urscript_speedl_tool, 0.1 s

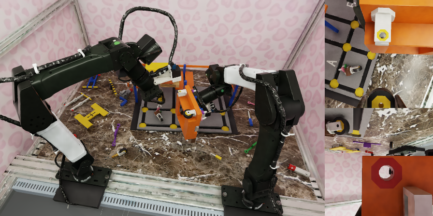R 82 590 534, -85 49 -18, 23 3 -97, 31. L -5 501 506, 48 87 11, 24 -1 -97, 31. Camera 746, 0 74 67, 100 0 0

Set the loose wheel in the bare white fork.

speedl(in_tool([0.000, 0.000, 0.000, 0.00, 0.00, 0.00]), a=5) # right
rq_move(255) # right
speedl(in_tool([0.085, -0.004, -0.012, -0.03, 0.01, 0.06]), a=5) # left
rq_move(255) # left
